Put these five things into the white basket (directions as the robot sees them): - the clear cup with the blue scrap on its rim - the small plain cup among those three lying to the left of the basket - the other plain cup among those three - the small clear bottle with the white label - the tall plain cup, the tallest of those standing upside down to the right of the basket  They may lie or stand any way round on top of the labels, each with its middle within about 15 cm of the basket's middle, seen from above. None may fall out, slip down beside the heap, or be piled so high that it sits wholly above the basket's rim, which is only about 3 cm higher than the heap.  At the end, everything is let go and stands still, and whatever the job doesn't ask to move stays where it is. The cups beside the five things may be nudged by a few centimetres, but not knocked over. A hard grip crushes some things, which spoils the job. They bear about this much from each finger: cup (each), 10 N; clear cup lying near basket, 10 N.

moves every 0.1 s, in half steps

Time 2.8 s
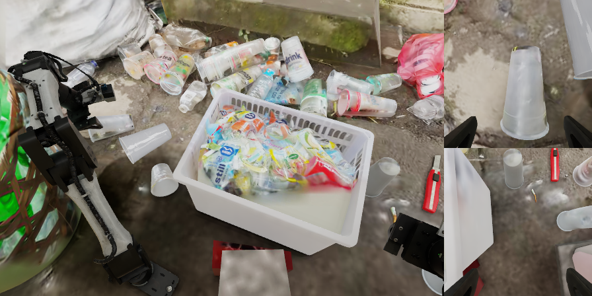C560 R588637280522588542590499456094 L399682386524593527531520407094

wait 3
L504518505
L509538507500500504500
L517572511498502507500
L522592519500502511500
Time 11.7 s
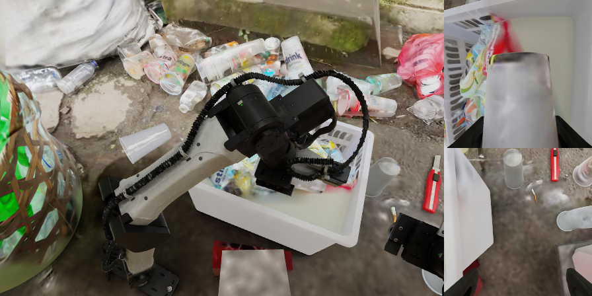C560 R588637280522588542590499456094 L536635312539591511462527412072

L573558484500500506500
L541550501
L526542511504494499500
L517526517505494496518
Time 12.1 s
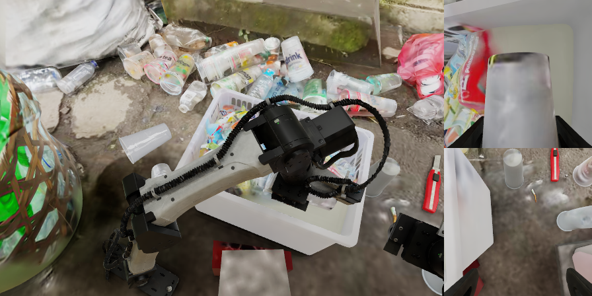C560 R588637280522588542590499456094 L541645309533594508459522412076

L515498516507496491518
L512480515508496486510
L509480512506496489500
L506480510505496490500
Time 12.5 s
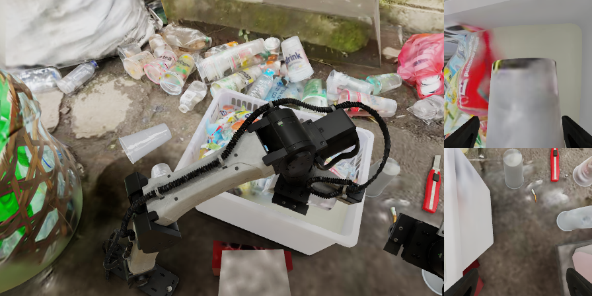C560 R588637280522588542590499456094 L543646310534594509459523412089

L504482509505496492500
L502482506503498492500
L500484504503498492500
L496488501
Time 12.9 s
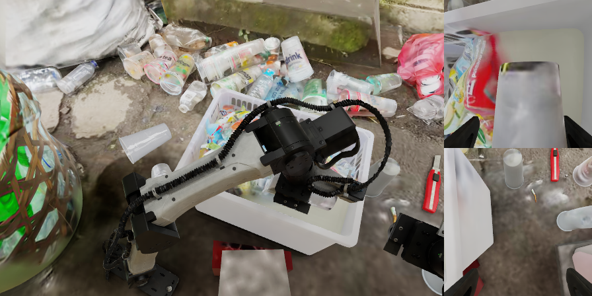C560 R588637280522588542590499456094 L544645310537592510461526412089

L496492501
hold
L501504504
L501506504
L501504502
L501504502
L501504502
L501504502
L501504502
L501504502
L501504502
L499480496501496497500
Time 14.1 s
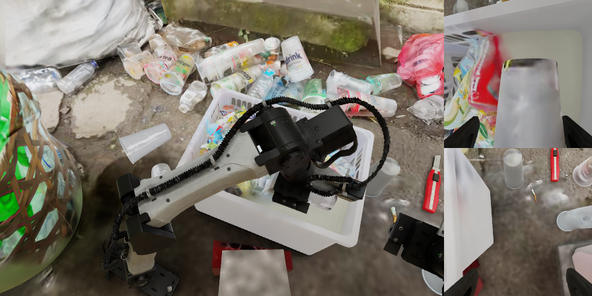C560 R588637280522588542590499456094 L543643310538592511461527412089

L494458490502494495500
L469424486502482489500
L442408484499472486500
L390436500490454487500
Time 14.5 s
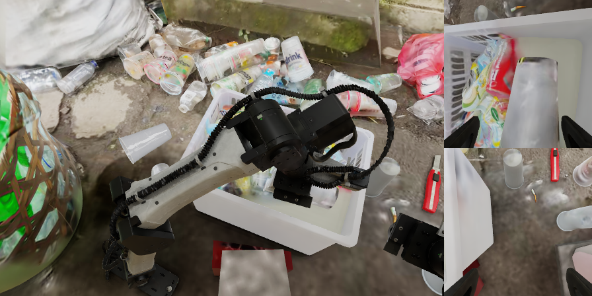C560 R588637280522588542590499456094 L541634311544588516473530409089

L348450516485442484500
L319464532483428483500
L329470547482420477500
L350484545482418477500
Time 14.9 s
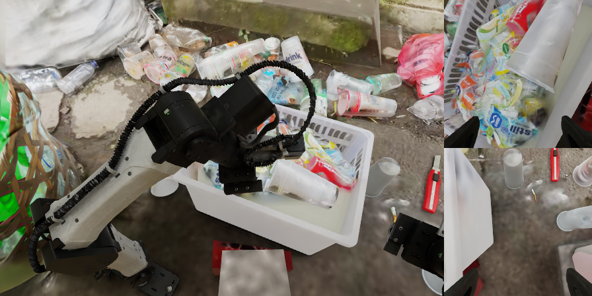C560 R588637280522588542590499456094 L511628317542587526511524404089

L365496544482418477500
L375498542484418476500
L378496539486418475500
L385498534489418472505
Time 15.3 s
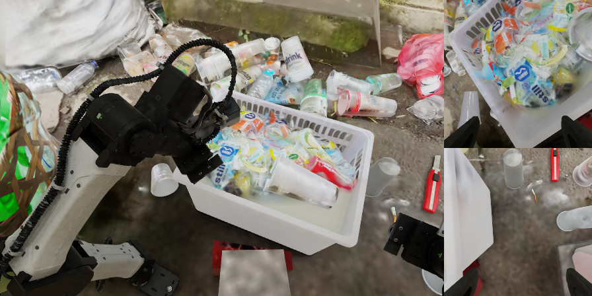C560 R588637280522588542590499456094 L487628325534586539557515419090

L391504529489420472505
L401518526489422472500
L409524527491422471500
L417540524493422471500
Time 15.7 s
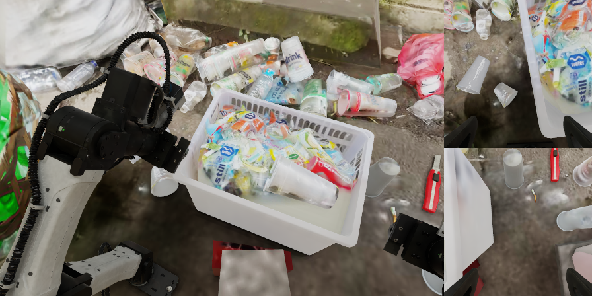C560 R588637280522588542590499456094 L467633330520585548589505454093

L421550524495422470500
L426566525497422469500
L429576528498420468500
L435600527501420470500
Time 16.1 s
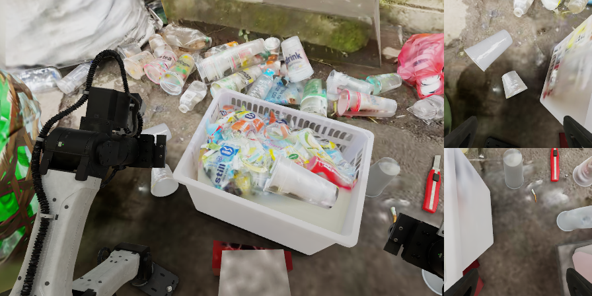C560 R588637280522588542590499456094 L452647332508587548600492497093

L440614528501420470500
L464626525503432475500
L488626524507444480500
L515606522510464487500
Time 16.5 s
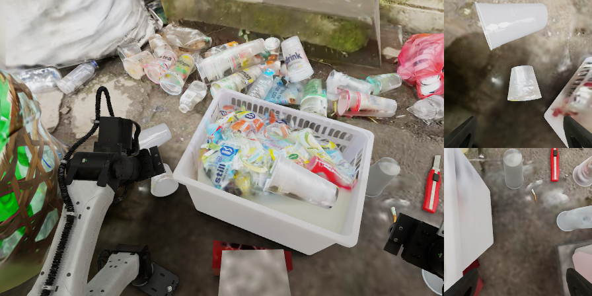C560 R588637280522588542590499456094 L446672331501591542593484532093

L530584521515478494500
L531548524518490497500
L525528520517494500500
L512506519515494501500
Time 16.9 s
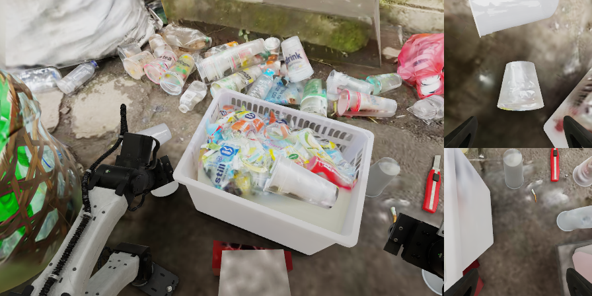C560 R588637280522588542590499456094 L450682331501590544591481537093

L507498517513496501500
L502494510509498501500
L500496506507500502500
L501498504
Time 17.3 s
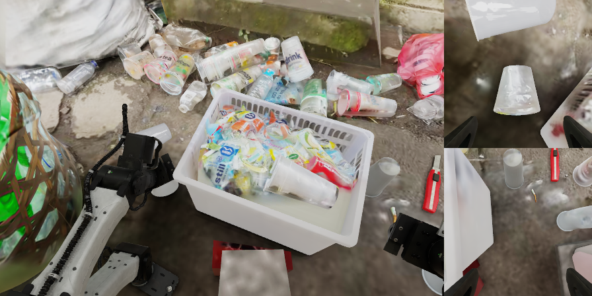C560 R588637280522588542590499456094 L451682333500589547590480538093

hold
hold
hold
hold
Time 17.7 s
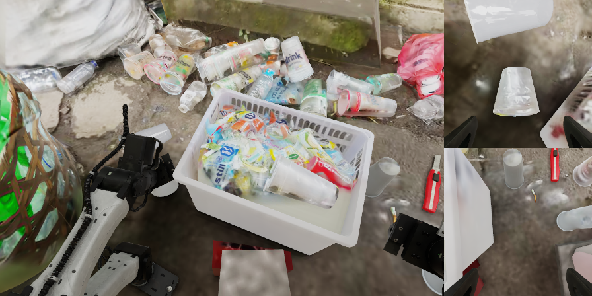C560 R588637280522588542590499456094 L451682333500588548591480537093

hold
hold
L500520506502500499500
L501538513501498497500
L501568523504498494500
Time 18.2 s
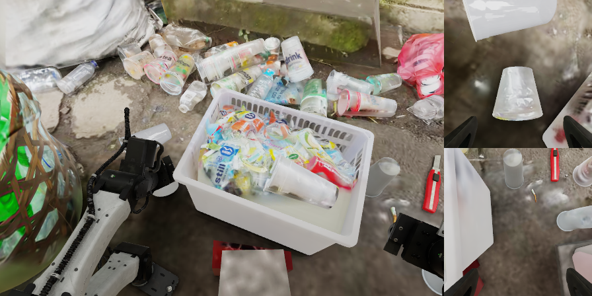C560 R588637280522588542590499456094 L451686333500587549591480537093

L502584538507496491500
L504584543507498491500
L508570548509498490500
L511540550512500491495
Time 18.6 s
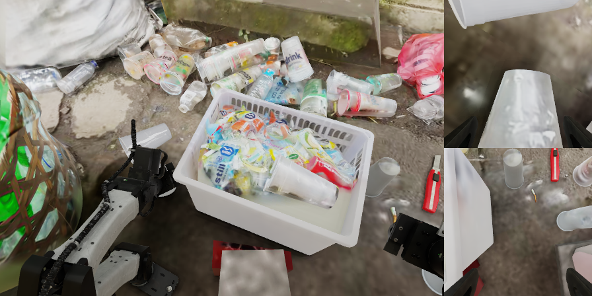C560 R588637280522588542590499456094 L450701336499588548590480539093

L510526543512502491495
L508512531510502492495
L507506519505502492495
L508504510502502493495
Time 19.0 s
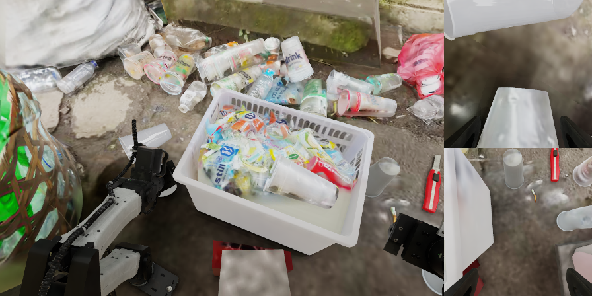C560 R588637280522588542590499456094 L450702340499585553589477538086

L507506506498502494495
L507508502496502495495
L506510500495502493495
L506506500496502495495
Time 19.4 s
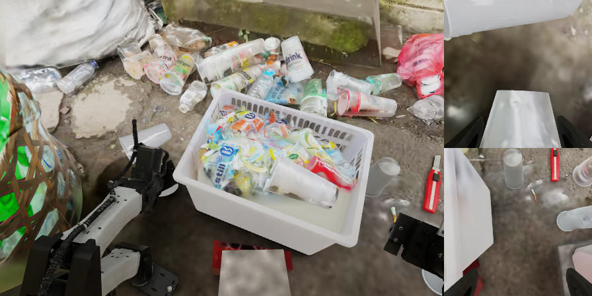C560 R588637280522588542590499456094 L451703340500585552589476538079

L504502500499502496495
L504500500499502498495
L503500501499502498495
L501500502500500500495
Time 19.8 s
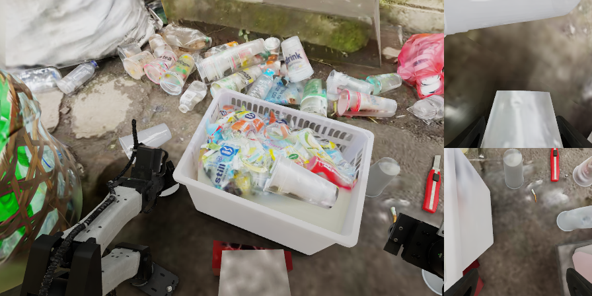C560 R588637280522588542590499456094 L451703341502586552589475538077

L500500500500500500495
L500500500500500500509
hold
hold
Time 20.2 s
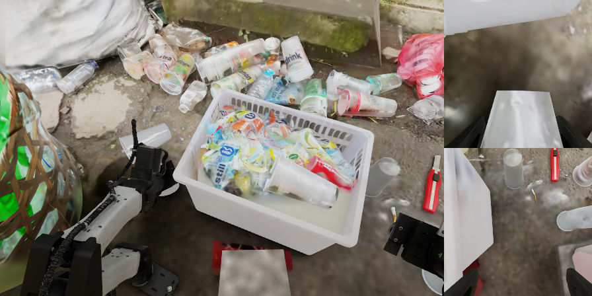C560 R588637280522588542590499456094 L451703341502585552589475538077

hold
L498476505497500499500
L497450510
L497400520495502498500
L499360526492504497500
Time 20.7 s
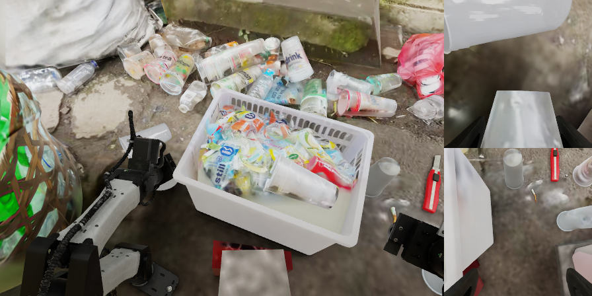C560 R588637280522588542590499456094 L451694345503585552588473539077

L507336519490508497500
L513336501485514499500
L523352482477518502500
L527366475472522505500
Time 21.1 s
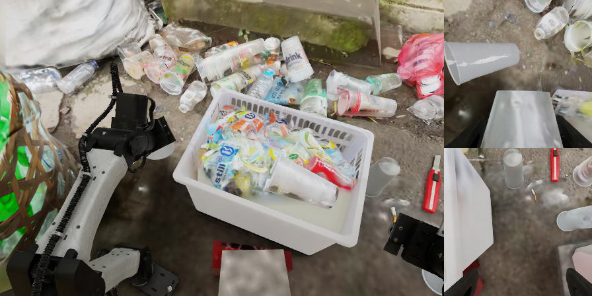C560 R588637280522588542590499456094 L453663353507583555589470534077

L539374472472526506500
L546376469475530508500
L557400465478532509500
L558422462478532509500
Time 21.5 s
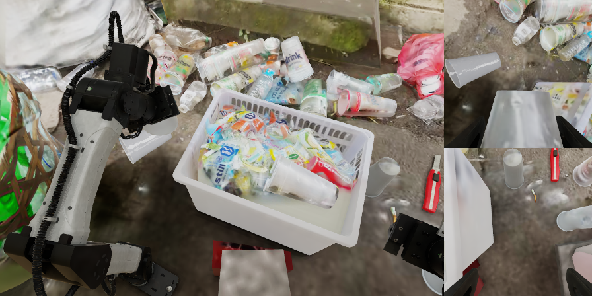C560 R588637280522588542590499456094 L461639356513585552594472522077

L549460460479526508500
L539480461481522507500
L519498465483514507500
L509500473489508504500
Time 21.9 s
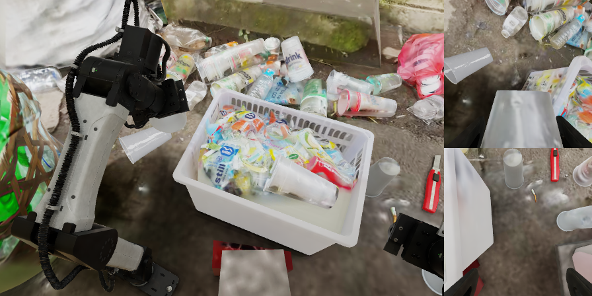C560 R588637280522588542590499456094 L467635354516587546596475515077

L502502478491506504500
L504502481493504505500
L504500483495504504500
L503498486497504503500
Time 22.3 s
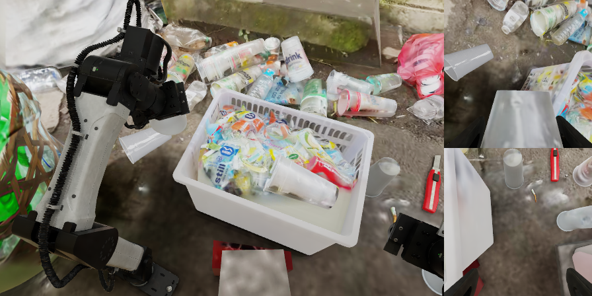C560 R588637280522588542590499456094 L467635352515589543596477514077

L500498489
L500498494
hold
hold
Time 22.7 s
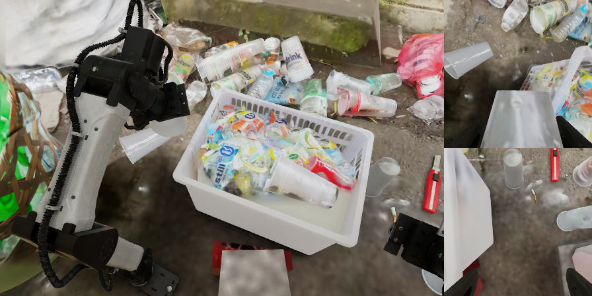C560 R588637280522588542590499456094 L468635351515589542596477513077

hold
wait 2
L520492501503508501500
L540486499503516501500
L585478497508532503500
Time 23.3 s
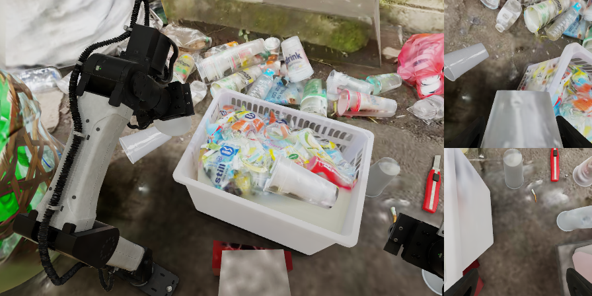C560 R588637280522588542590499456094 L472633351518588543597477507077

L614476494508542505500
L639484493509548507500
L644490495509546507500
L642504496509542507500
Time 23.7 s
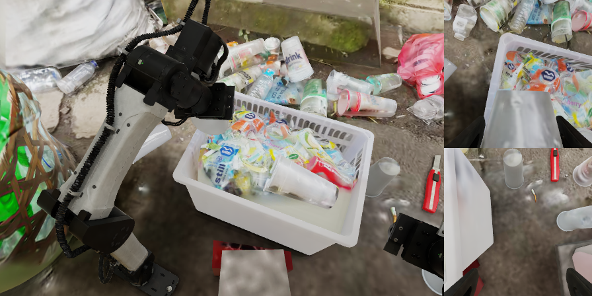C560 R588637280522588542590499456094 L497629348530587540595478477077

L642510496511538506500
L642516496511534506500
L647516498513532506500
L633530489511530506500
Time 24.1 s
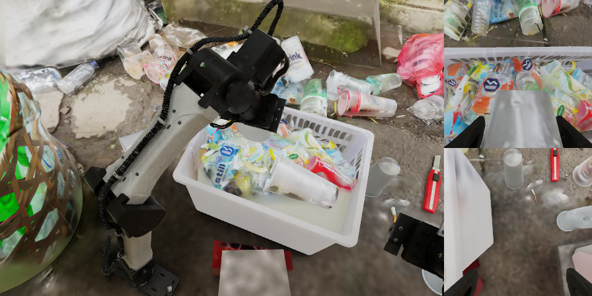C560 R588637280522588542590499456094 L519631345536586536589480458077

L615548475505528509500
L574556469500520511500
L553554475501516508500
L528548494502506506500
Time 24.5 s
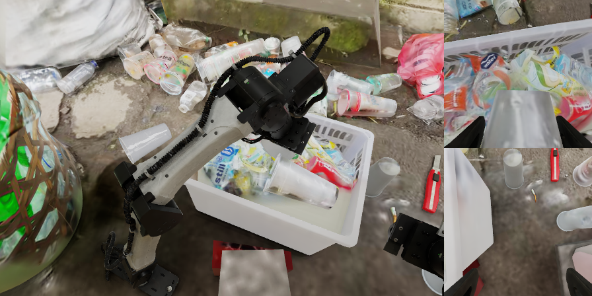C560 R588637280522588542590499456094 L535641337535590527581485444077

L516546507
L508520516507498497518
L507498517510498494518
L504490516510498492510
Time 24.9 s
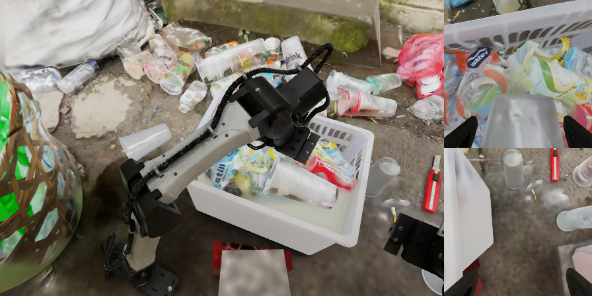C560 R588637280522588542590499456094 L536647337532591525581487443094

L501482514510496492500
L498484511509496495500
L495482510509496495500
L495484508507496495500
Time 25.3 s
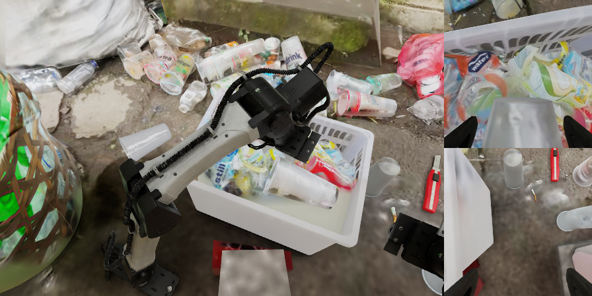C560 R588637280522588542590499456094 L536647338534590527581487443094

L496486506505498496500
L499490503
hold
hold
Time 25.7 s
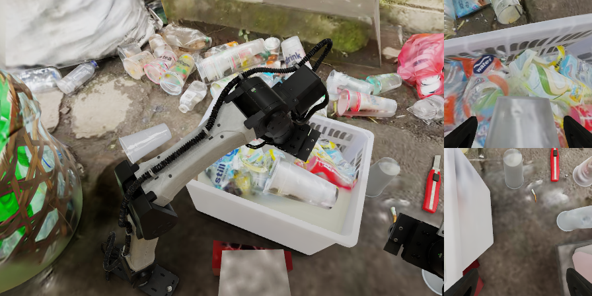C560 R588637280522588542590499456094 L536644338535589529581486443094

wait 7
L504482516499498492500
L507460529500494483500
L488436569502490471500
L469430602500486468500
L434466622500484478500
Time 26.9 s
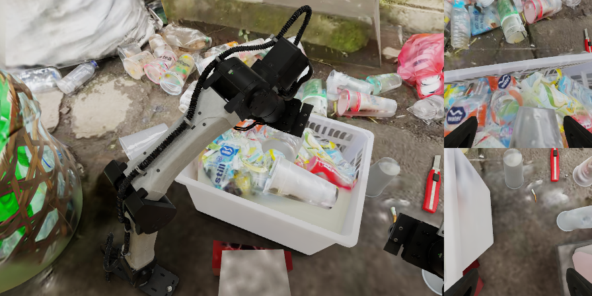C560 R588637280522588542590499456094 L531633350543582538584479450094

L416494625499486487500
L406518618499490496500
L404520619501492497500
L405526621504494499500
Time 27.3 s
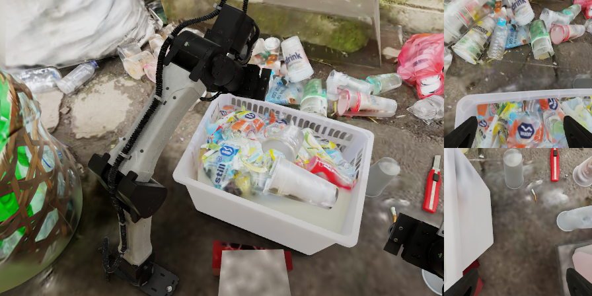C560 R588637280522588542590499456094 L510632370539580545590478462094

L407534626506496500500
L410554627508500503500
L413568628508504505500
L418592620509510507500
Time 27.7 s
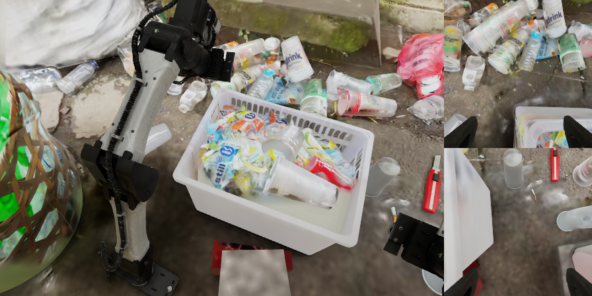C560 R588637280522588542590499456094 L491638388531580552594484469094

L425614615508514510500
L432638606507518512500
L440644605510522513500
L445650596511524513500
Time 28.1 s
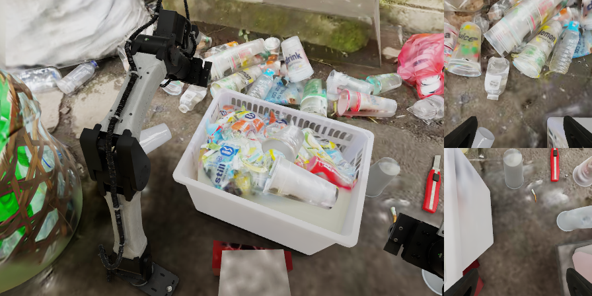C560 R588637280522588542590499456094 L475658401525583551594493466094

L450650592513524512500
L460636580515524511500
L470620572517524511500
L486590557516522507500
